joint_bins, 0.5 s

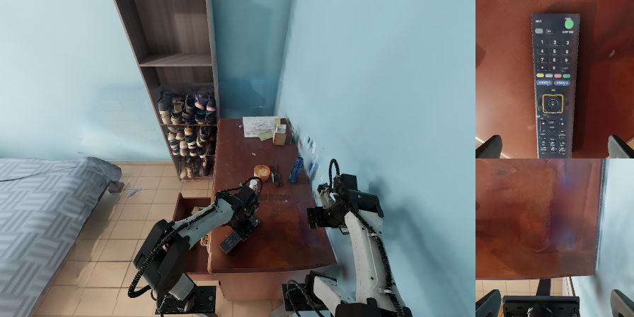R joints -15 63 67 -80 -4 -14, 196 -269 200, 25 0 -97, 0 -100 0, 92. L joints -40 90 62 -52 2 7, 232 30 85, 12 -13 -98, -74 -68 0, 89. Camera -96 43 839, 70 -1 -72, -2 -100 0

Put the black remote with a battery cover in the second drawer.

128 128 128 128 128 128 251 127 147 104 168 128 129 239
